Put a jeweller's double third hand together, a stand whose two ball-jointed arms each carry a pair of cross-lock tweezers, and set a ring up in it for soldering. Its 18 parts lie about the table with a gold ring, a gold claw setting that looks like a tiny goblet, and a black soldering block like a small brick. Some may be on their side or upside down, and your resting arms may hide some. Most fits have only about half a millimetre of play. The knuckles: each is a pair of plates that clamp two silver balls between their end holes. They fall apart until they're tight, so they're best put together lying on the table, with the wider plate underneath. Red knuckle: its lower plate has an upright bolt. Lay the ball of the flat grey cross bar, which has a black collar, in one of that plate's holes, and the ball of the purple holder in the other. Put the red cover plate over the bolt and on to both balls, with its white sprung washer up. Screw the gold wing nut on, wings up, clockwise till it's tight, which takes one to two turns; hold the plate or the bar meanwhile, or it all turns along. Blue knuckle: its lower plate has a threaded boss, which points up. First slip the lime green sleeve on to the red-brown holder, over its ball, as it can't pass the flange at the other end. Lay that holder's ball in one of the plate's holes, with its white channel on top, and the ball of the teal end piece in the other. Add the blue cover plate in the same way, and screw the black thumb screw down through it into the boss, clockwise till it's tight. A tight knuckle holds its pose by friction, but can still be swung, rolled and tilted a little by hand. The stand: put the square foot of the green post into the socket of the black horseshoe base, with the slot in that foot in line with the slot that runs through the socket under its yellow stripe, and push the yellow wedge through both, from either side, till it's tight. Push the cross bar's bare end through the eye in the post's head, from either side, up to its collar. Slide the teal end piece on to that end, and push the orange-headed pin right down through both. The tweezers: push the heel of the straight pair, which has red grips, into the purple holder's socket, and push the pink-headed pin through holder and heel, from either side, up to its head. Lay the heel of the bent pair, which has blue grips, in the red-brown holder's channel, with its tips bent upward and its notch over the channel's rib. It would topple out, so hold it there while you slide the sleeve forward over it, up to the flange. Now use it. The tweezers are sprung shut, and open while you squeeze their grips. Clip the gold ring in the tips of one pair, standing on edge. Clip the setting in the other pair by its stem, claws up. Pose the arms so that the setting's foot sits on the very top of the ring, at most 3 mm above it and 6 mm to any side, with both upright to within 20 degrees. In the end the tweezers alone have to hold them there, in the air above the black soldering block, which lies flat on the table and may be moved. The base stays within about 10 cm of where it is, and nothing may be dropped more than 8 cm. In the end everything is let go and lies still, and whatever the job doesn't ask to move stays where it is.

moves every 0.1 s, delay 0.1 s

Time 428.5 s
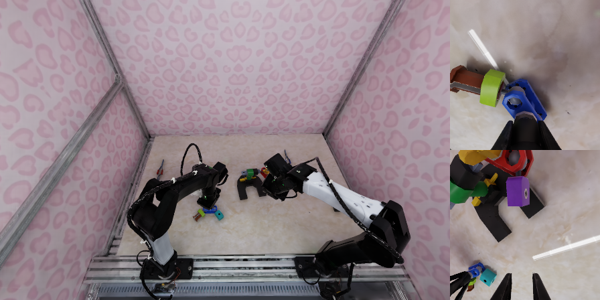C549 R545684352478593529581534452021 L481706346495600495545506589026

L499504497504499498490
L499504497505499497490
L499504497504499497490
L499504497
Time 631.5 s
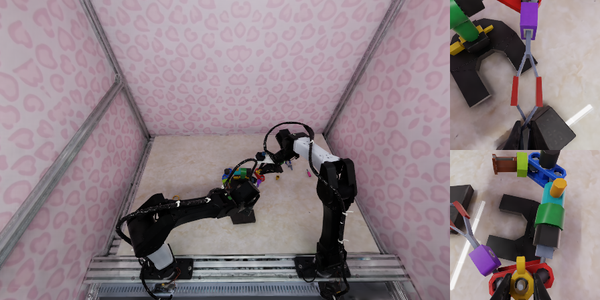C549 R540687380434574489480497598021 L523695347532581549583501444011

R499499498 L506503492497494499490
R499499498 L504503493497496499490
R499499497 L503503494497498499490
R499499497 L503504494497499499490
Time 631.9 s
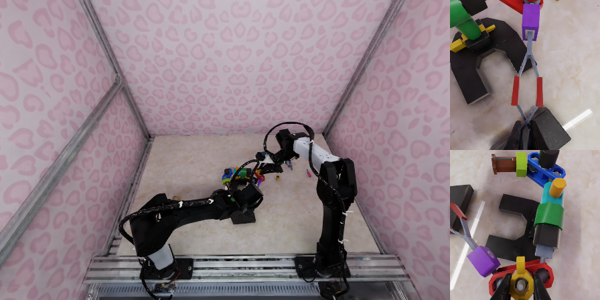C549 R540687380434574489480497598021 L524695347529581551586501449011

R499499497 L503504494496499500490
R499499497 L503504494496499500490
R499499497 L502504494497500500490
R499499497 L502504494497500499490
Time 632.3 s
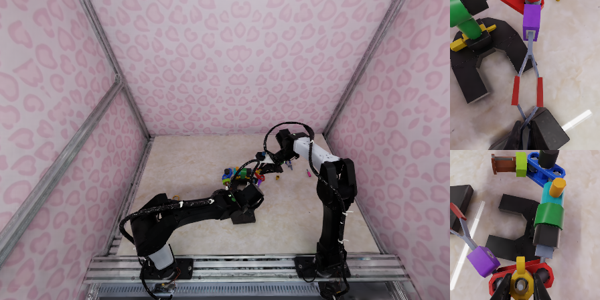C549 R540687380434574489481497598021 L524695346529581551587501450010

R499499497 L502505494497500499490
R499499497 L502505494497500500490
R499499497 L502505494497501500490
R499499498 L501505495497501500490
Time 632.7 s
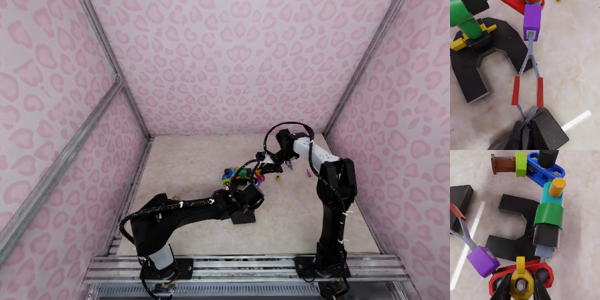C549 R540687380434574489481497598021 L524694346528581551587501451010

R499500497 L501505495497501500490
R499499497 L501505495497501500490
R499499497 L502507494498500500490
R499500497 L504509493500498499490
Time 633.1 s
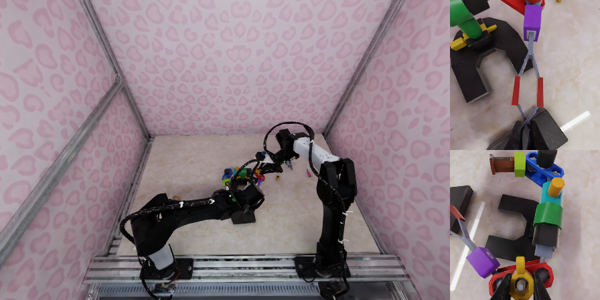C549 R540687380434574489481497598021 L524694346528581552587500451010

R499500497 L504509493
R499500497 L504511493501497499490
R499500497 L505512492502497499490
R499499497 L505512492502497499490
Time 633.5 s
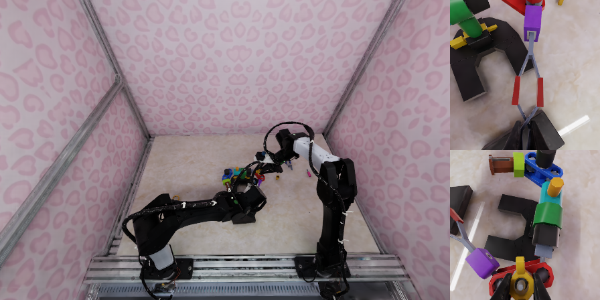C549 R540687381433574489481497598021 L525695346527580554589500455010

R499500497 L503511493
R499500496 L501510494
R499500496 L499509495
R499500496 L499509495
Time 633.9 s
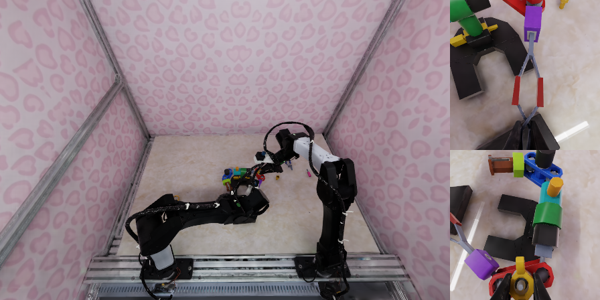C549 R540687381433574490481497598021 L527695345526578557591500459010

R499500496 L499509495
R499500496 L499509495
R499500496 L499509495
R499500496 L499510495
R499500496 L499509495
R499500496 L499510495499503501490
R499500496 L498510495499503501490
R499500496 L499510495499503501490
R499500496 L498510495499503501490
R499500496 L498512495501503501490
R499500496 L498514495502503501490
R499500496 L498514495502503501490
